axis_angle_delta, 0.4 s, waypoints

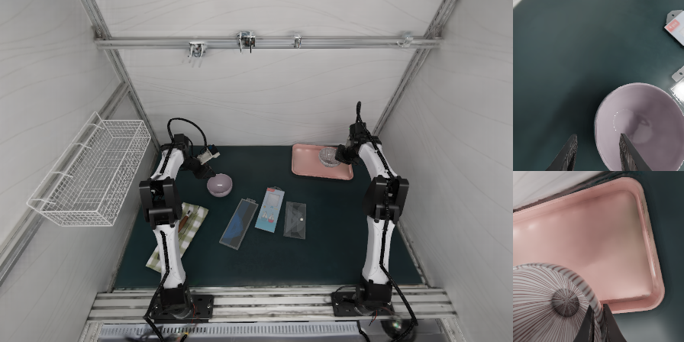R 576 -349 107, 46 2 -89, -32 -93 -19, 7. L 516 255 99, 26 -56 -79, -86 -50 7, 39. Camera -125 60 886, 63 -1 -77, -1 -100 0

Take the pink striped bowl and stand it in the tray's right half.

right position: 1.5 -4.8 -2.5; rotation: -0.14 0.03 -0.99 11.1; gripper: 0.0
left position: 0.0 0.0 0.0; gripper: 4.0
